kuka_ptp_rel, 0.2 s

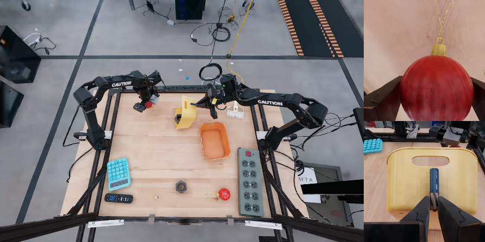R joints -37 87 49 4 -34 -19, 168 -73 187, -3 89 -45, 100 3 -1, 9. L joints 45 111 76 -57 -3 70, 249 222 57, 2 5 -100, -90 44 0, 60. Camera -254 1 924, 41 1 -91, 1 -100 -1

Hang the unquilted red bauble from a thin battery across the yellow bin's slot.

R: GRIP(0.0)
L: PTP_REL {A1 0.57, A2 -3.59, A3 -3.90, A4 5.00, A5 6.10, A6 -2.13}
L: GRIP(19.2)
